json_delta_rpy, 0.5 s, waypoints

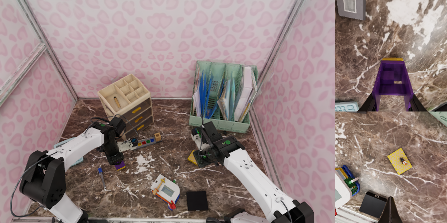R 248 -190 172, 31 14 -94, 42 -91 1, 0. L 275 198 91, 0 1 -100, -87 -50 0, 43. Camera -103 -57 912, 63 2 -77, 1 -100 -1

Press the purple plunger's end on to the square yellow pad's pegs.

{"right": {"position": {"x": 0.5, "y": 0.1, "z": -0.9}, "rotation": {"roll": -0.1, "pitch": 0.1, "yaw": 0.0}}, "left": {"position": {"x": -0.2, "y": 0.0, "z": -8.5}, "rotation": {"roll": -0.1, "pitch": 0.0, "yaw": -0.1}, "grip": 0.30}}
